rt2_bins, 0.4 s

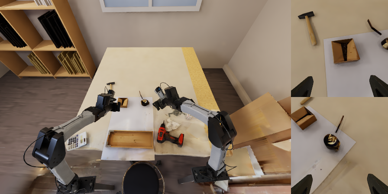R 472 -140 137, 59 45 -67, 61 -80 0, 92. L 477 192 140, 73 -19 -65, -26 -97 -1, 91. Camera -53 -19 860, 62 -3 -78, -7 -100 -2

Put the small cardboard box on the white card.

0 128 128 128 128 128 128 0 121 131 131 129 133 124 0
